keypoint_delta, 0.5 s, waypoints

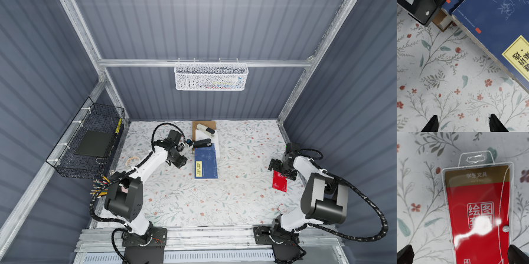R 452 860 402, 8 97 21, 89 3 -46, 92. L -99 796 441, 24 93 26, 71 1 -71, 51. Camera 913, 0 78 63, 100 0 0

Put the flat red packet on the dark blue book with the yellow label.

R513499488500496513517491529 L497508509501502488495505495
